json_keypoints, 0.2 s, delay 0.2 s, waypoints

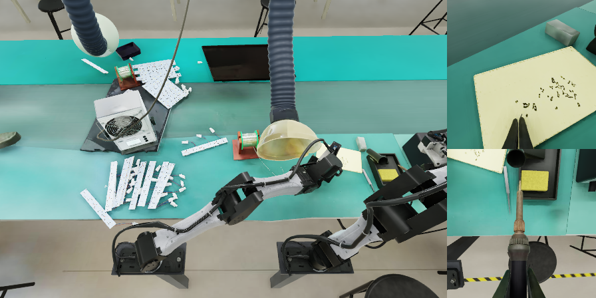R 164 -538 205, 23 -6 -97, 2 -100 7, 15. L 355 -369 17, 69 -55 -46, -62 -78 0, 0. Camera -146 25 842, 56 1 -83, 0 -100 -1
{"right": {"points": [136.9, -530.5, 321.2, 164.2, -520.5, 203.5, 164.8, -555.2, 205.8]}, "left": {"points": [271.6, -302.2, 72.4, 348.4, -376.4, 16.9, 360.9, -360.8, 16.9]}}

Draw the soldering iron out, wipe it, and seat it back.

{"right": {"points": [148.4, -538.1, 296.3, 173.4, -528.2, 178.9, 173.8, -548.2, 179.0]}, "left": {"points": [271.9, -304.6, 98.3, 350.6, -379.8, 46.8, 362.9, -364.1, 46.6]}}
